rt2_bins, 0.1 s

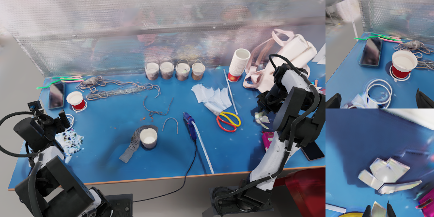R 347 -434 55, -3 1 -100, -90 -44 2, 16. L 339 461 154, 90 25 -37, 27 -96 1, 88. Camera -95 36 828, 54 -2 -84, -7 -100 -1

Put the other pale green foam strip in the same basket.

0 133 138 133 124 126 133 219 128 128 128 128 128 128 12
